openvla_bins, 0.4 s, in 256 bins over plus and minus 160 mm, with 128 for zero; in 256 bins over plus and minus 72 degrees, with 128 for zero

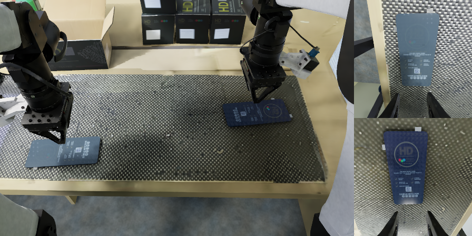R 175 -57 641, 1 65 76, 10 76 -64, 39. L -235 28 580, 1 65 76, -5 -76 65, 39. Camera 559, -1 -62 -79

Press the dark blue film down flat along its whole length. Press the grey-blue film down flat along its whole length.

148 99 91 135 128 129 255 102 97 94 136 127 127 254
